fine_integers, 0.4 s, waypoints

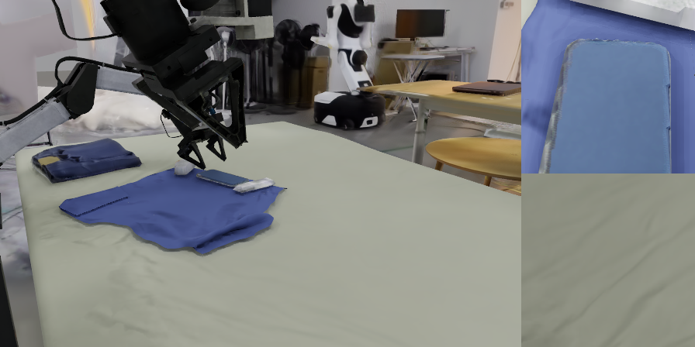R 276 -392 316, 50 1 -87, 3 -100 0, 92. L 580 307 61, 32 -62 -72, -89 -46 0, 91. Camera 103 -792 402, 48 83 -30, 87 -50 0
27602,-39219,31647,-30304,-440,-8114,9180,58046,30717,6123,22165,-13479,9027,9094

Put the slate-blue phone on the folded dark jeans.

27610,-39214,31659,-30301,-445,-8125,9180,59656,29162,1508,21081,-13564,9707,9176
